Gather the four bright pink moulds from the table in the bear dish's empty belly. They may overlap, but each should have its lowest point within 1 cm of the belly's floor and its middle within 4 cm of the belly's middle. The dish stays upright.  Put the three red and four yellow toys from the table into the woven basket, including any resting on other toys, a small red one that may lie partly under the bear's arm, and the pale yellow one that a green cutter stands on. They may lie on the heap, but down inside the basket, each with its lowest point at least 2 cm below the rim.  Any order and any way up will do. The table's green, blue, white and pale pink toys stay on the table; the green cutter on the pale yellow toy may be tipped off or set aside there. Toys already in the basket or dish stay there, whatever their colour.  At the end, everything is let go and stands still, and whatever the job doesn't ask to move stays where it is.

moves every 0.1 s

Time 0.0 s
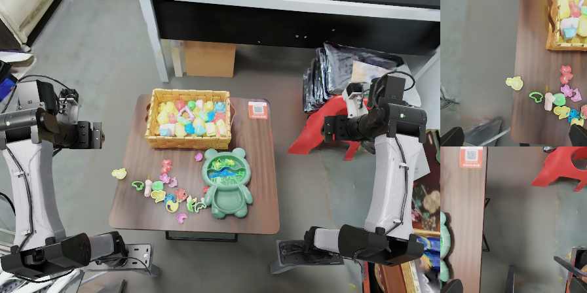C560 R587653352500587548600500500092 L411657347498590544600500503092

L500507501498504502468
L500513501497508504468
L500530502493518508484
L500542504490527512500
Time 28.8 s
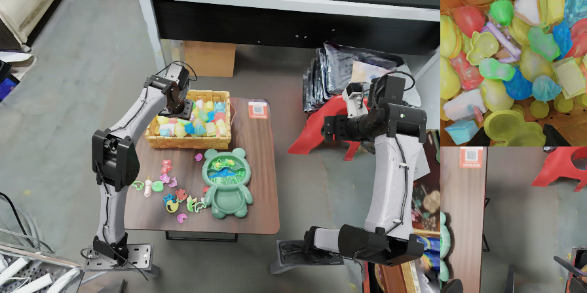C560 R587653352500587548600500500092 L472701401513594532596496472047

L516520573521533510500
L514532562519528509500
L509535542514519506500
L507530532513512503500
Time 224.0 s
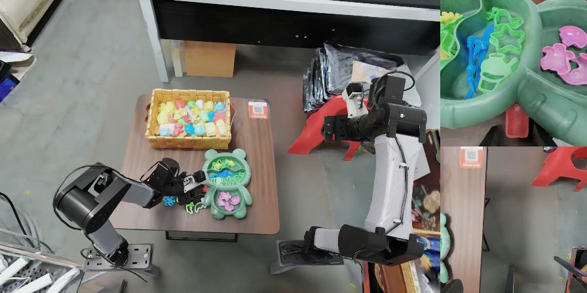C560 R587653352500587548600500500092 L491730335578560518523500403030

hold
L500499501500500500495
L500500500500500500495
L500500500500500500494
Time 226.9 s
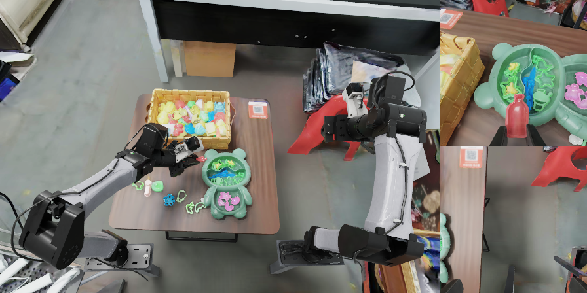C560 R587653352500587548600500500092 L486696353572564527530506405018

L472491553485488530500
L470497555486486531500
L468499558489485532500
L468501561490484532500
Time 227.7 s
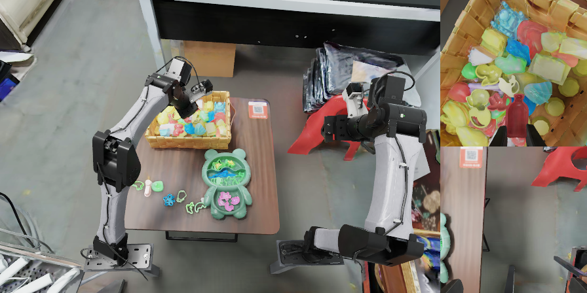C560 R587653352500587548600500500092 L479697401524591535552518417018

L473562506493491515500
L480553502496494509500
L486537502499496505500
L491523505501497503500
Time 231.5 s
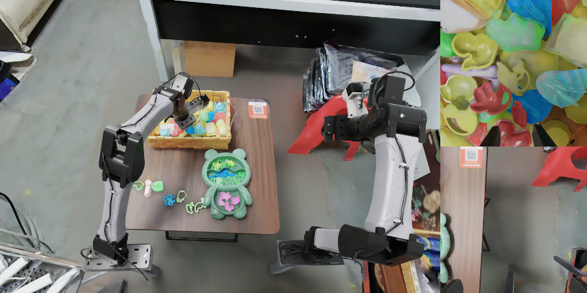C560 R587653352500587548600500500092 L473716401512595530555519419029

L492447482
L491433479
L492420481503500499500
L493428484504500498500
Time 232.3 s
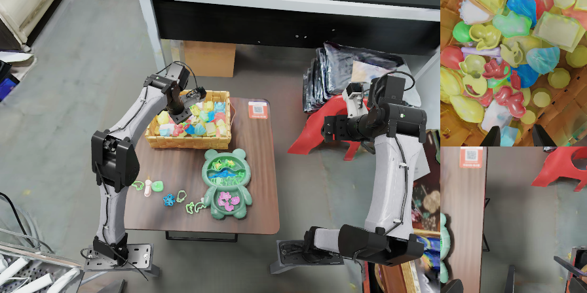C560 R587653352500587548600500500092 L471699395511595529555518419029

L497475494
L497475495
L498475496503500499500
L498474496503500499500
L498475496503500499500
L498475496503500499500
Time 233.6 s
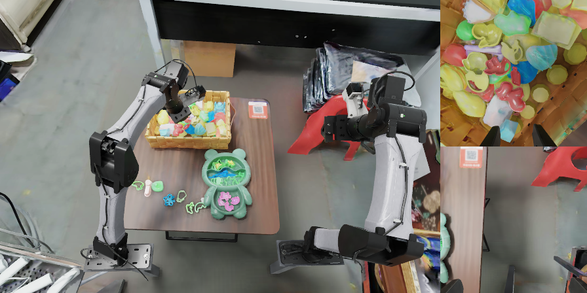C560 R587653352500587548600500500092 L470695394511595530556519419029

L499487498
L500495499
hold
hold
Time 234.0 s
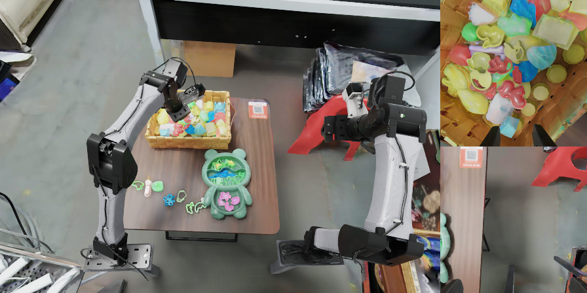C560 R587653352500587548600500500092 L470694394511595531556519419029

hold
hold
hold
hold
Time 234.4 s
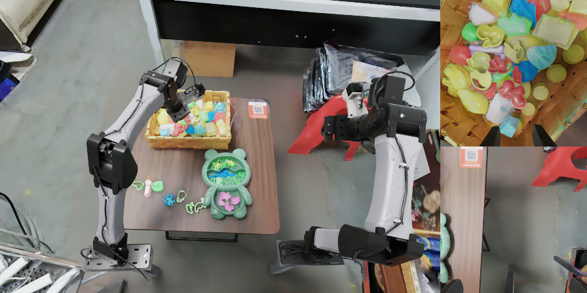C560 R587653352500587548600500500092 L470693394511595531556519419029

hold
hold
hold
hold
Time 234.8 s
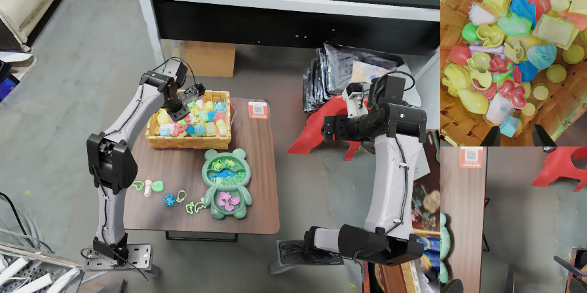C560 R587653352500587548600500500092 L470693394511595531556520419029

hold
hold
hold
hold
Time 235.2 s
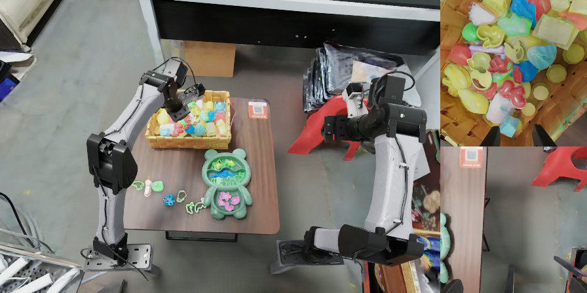C560 R587653352500587548600500500092 L470693394511595531556520419029

done
